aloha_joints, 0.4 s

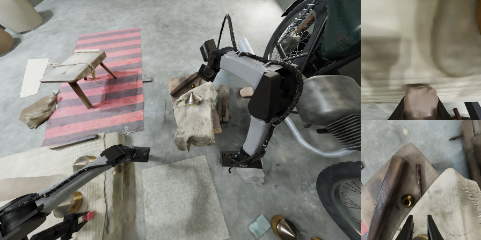R joints 26 120 103 -46 8 48, 471 -106 394, 46 7 -88, -34 -91 -25, 20. L joints 142 153 108 -59 -9 34, -342 541 152, 10 -27 -96, 95 30 1, 34. Camera -39 5 884, 40 4 -92, 5 -100 -3
[2.486, 2.668, 1.887, -1.038, -0.150, 0.596, 0.37, 0.457, 2.094, 1.803, -0.811, 0.142, 0.834, 0.22]

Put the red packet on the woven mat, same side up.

[2.488, 2.685, 1.902, -1.013, -0.159, 0.614, 0.00, 0.457, 2.094, 1.803, -0.811, 0.142, 0.834, 0.23]
